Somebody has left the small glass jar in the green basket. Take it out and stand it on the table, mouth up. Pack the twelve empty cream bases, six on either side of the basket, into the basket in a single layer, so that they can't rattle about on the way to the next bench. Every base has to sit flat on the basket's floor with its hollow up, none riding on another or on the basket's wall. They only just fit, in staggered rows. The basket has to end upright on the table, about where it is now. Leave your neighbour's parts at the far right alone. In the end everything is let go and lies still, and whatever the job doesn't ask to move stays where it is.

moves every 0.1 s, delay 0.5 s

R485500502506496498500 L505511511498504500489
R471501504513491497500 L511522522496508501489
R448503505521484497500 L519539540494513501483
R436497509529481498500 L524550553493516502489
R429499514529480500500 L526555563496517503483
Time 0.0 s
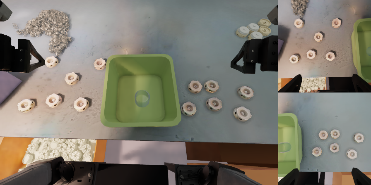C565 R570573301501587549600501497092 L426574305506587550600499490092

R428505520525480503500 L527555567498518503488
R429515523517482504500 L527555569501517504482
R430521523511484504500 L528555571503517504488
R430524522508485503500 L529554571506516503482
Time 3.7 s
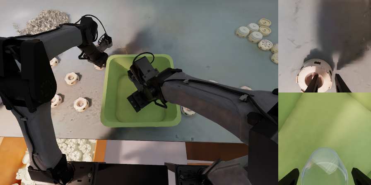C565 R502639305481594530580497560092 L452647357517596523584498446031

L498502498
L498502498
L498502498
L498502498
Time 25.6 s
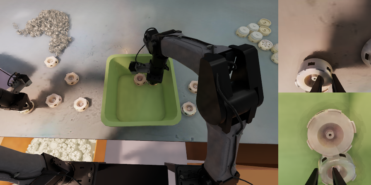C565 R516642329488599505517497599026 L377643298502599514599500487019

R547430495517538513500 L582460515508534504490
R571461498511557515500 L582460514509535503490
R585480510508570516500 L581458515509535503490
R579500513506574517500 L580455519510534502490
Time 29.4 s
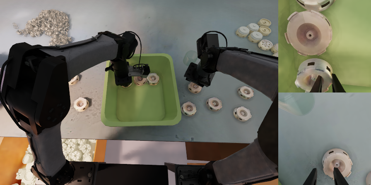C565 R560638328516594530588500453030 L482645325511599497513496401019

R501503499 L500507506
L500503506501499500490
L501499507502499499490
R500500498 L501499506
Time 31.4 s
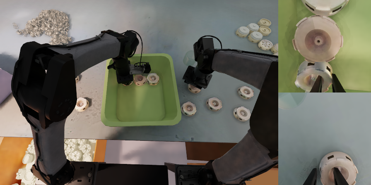C565 R560644327516596524588497453030 L483646329511599497513496401019

R500500499500500500488 L500500500500500500505
R499501499500500500492
R499501499500500500493 L499501498
R500501499500500500493 L499500498
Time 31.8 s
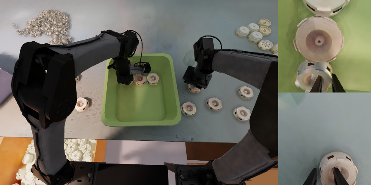C565 R560644327516596524588497453022 L483646329511599497513496401021

R500501499 L499501498
R499492499502500500490 L499495499501500500500
R499483499505500501490 L500489500502500499500
R496469499509499501490 L501479502504500498500
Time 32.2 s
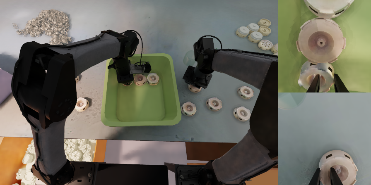C565 R560644327516596524588497453018 L484646330512599498513497401027

R492455498513498501490 L502469503507500497500
R480436499519494501490 L503451502511501495500
R469427497522491502490 L505432500515501493500
R456423493523487502490 L503410497520500490500
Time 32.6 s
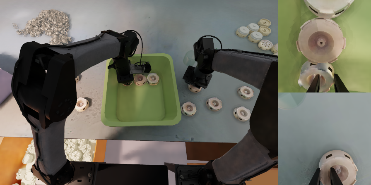C565 R560644327516596524588497453018 L484646330512599498513497401027

R450423490523485503490 L500401492522499489500
R444430487521482504490 L473417498517485489500
R439437485518481504490 L449436508512471489500
R429455483513478504490 L424470518502458491500
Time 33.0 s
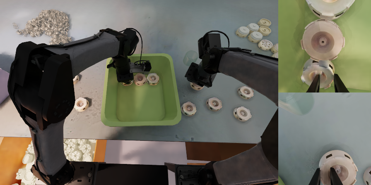C565 R557630327515591538589504455018 L485639331515599504513502401027

R422466482509476503490 L412493522496453492500
R423486484504477502490 L414507521493454492500
R426499487500478500490 L417513521493456493500
R449530494492485496490 L420521523493459494500
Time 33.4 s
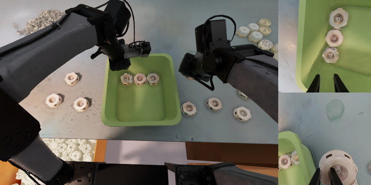C565 R540609324504581558596514474018 L481611335525593527524522405027

R470555498486492492490 L421524526494462494500
R490564500484497490490 L421523526496464494500
R497561501485499491490 L421522527497465495500
R499547502489499493490 L421521528499467495500
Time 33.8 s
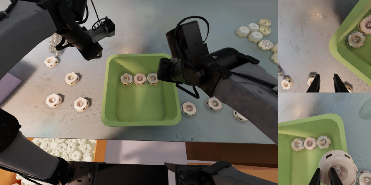C565 R516606317488580558599515500018 L450611344516593534567515428027

R497537503491499495490 L422522529501468495500
R495524505495499497490 L425523526502470496504
R494517507497499499490 L428522524503472496500
R493506508 L446525519502478497500
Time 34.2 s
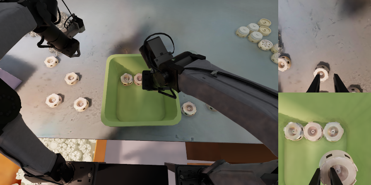C565 R511628314495592540600503504018 L423620353508594532591506459027

R493499508 L462528515500484497500
R492494509503499502490 L483528508498490498500
R492493509503499502490 L493525506497495498500
R493493509503499502490 L500515502498497499500
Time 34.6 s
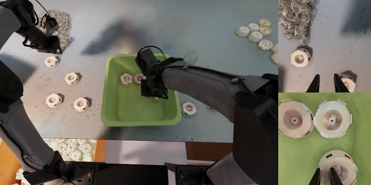C565 R512641312502596528600496504017 L396629362501594535600502490030

R493494507503499502490 L501504503
R495496505 L502499502
R496498504 L502498502
R497498504 L502498502
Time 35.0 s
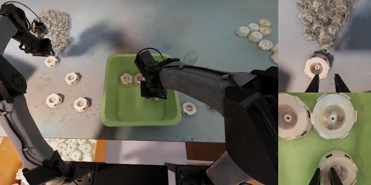C565 R512642313503596528600496504017 L386640365500595532600499504030

R497498503 L502498502
R497499502 L501498502
R498499502 L500498502
L499498501
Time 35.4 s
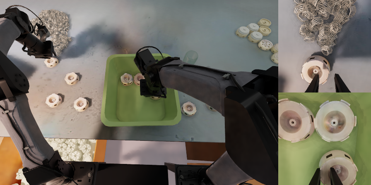C565 R512641314502596528600497504017 L386641365500595532600499504030

L499498501
L499498501
L499498501
L499498501
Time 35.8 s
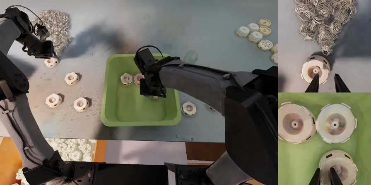C565 R511641315501596530600497504017 L386641365500595532600498506030

L500498501
L500498502
L500498502
R501503500 L498502500500500500500
R501506501498501500490 L496505498499499500500
R503508503 L496512497498499499500
R504509504498502499490 L497518496496499499500
R506508505498503499490 L499522496496500498500
R507506507498503500490 L500525496495500498500
R507504507499503500490 L499520496496500498500
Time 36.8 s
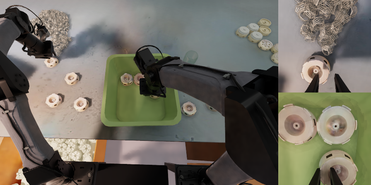C565 R511641315501595530600497505017 L386641365499595532600499506030

R508505505498503500490 L499514497497500499500
R506502503499502500490 L498510498
R505498503500502500490 L498508498
R504498501 L498508498
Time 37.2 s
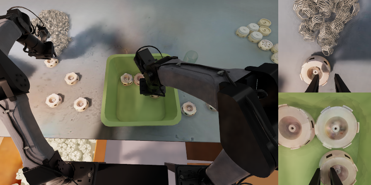C565 R511643317502596529600497504017 L386644365500595530600498506030

R503498501 L499508499
R503498501 L499508499
R503498501 L500506498
R504499500 L500503498
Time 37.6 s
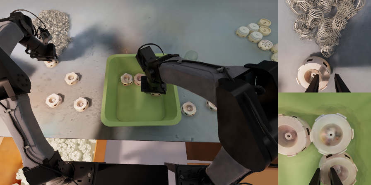C565 R513643319502596529600497502017 L386645364500596529600498506030

R504499500 L500500498
R503499500
R503499499
R502499499
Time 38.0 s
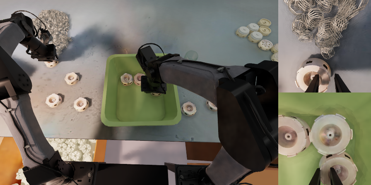C565 R512643319502596529600497502017 L386647364501596528600498506030

hold
hold
hold
hold
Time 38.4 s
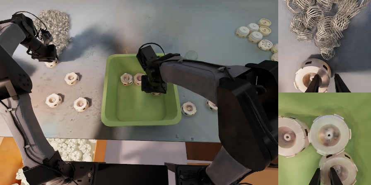C565 R513643319503596529600497501017 L386647364501596528600497506030

R500499499500500500514 L499500499500500500480
R500499500500500501509 L499500500500500500480
R500499500500500501506 L499500500500500500489
L499500499500500500491
L499500500500500500491
R498499499 L499500500500500500491
R498499499
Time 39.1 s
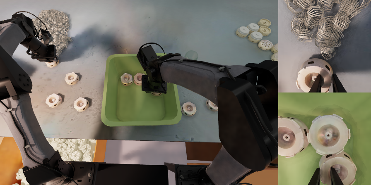C565 R513643319503596529600497501028 L386647364500596528600498506020

R498494500501500501500 L499490500502500501490
R498489501503500502500 L500480500503500501490
R497480502505500503500 L510468495504502502490
R497472504507500504500 L521456491505504502490
R496459503510499506500 L544446482506509502490
R495452501512499507500 L562438480507513503490
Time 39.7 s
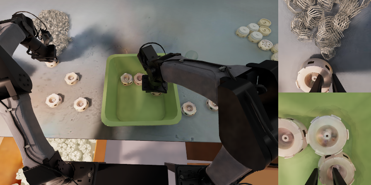C565 R513643319503596529600497500026 L386647364500596528600498506020

R496438498516499509500 L580438479510518503490
R496428495518499510500 L585440481513521503490
R519433493519503509500 L583446478515521503490
R542443493518508507500 L579448478516521502490
